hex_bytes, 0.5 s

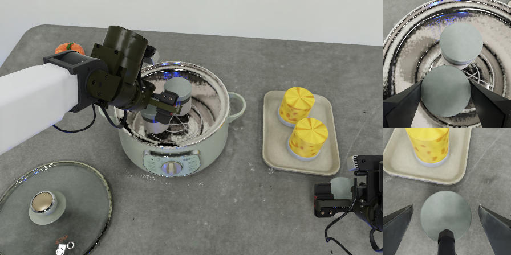R 293 549 255, -1 77 64, 100 0 1, 88. L -78 477 416, 26 82 51, 90 -1 -43, 60. Camera 605, 0 80 60, 100 0 0

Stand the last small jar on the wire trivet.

7FD8008037FF8107FFC6280680480280C80080231D
